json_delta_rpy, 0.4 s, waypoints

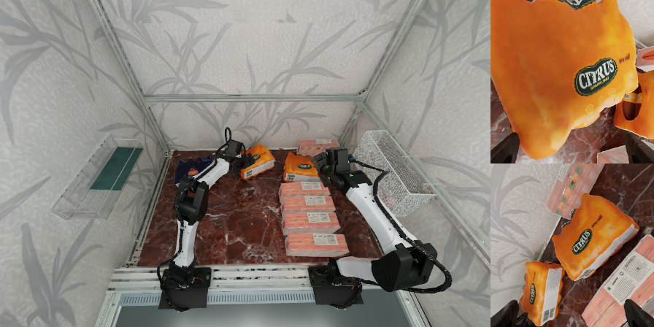R 382 -275 267, 75 -7 -65, -60 -48 -64, 91. L 515 47 128, 51 -44 -74, 11 -82 57, 90. Camera -116 57 901, 64 0 -77, -1 -100 -1

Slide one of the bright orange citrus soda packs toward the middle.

{"right": {"position": {"x": 0.5, "y": 0.1, "z": 0.7}, "rotation": {"roll": 0.0, "pitch": -0.1, "yaw": 0.0}, "grip": 1.00}, "left": {"position": {"x": 11.4, "y": -74.3, "z": 4.6}, "rotation": {"roll": -5.6, "pitch": -1.3, "yaw": 14.4}}}
